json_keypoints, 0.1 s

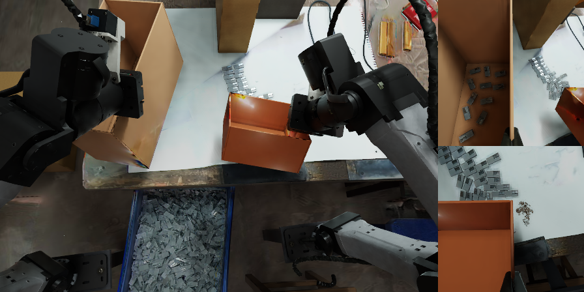R 250 -242 177, 23 0 -97, -27 -96 -6, 3. L 326 75 274, 65 -36 -67, -32 -93 19, 2. Camera 61 -12 727, 27 -9 -96, -12 -99 6
{"right": {"points": [222.9, -241.7, 293.6, 253.2, -231.2, 177.4, 247.0, -253.3, 176.1]}, "left": {"points": [247.9, 118.1, 354.9, 322.1, 64.8, 276.3, 329.0, 85.3, 272.1]}}

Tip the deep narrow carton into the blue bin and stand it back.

{"right": {"points": [242.4, -266.6, 296.2, 294.6, -272.4, 187.8, 288.2, -291.4, 187.6]}, "left": {"points": [224.2, 124.4, 376.5, 292.0, 70.8, 292.6, 296.6, 89.4, 286.8]}}
